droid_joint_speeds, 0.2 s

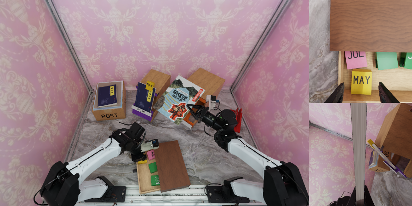R joints 15 72 36 39 -35 72, 346 -113 290, 64 76 4, 29 -19 -94, 6. L joints -37 71 46 -47 16 39, 175 116 93, 8 -39 -92, -98 -21 0, 54. Camera -122 61 885, 63 0 -77, 0 -100 0

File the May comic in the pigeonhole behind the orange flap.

[0.02, -0.02, 0.00, 0.01, 0.02, 0.08, 1.00, 0.15, -0.20, -0.11, 0.30, 0.42, -0.51, 0.42]
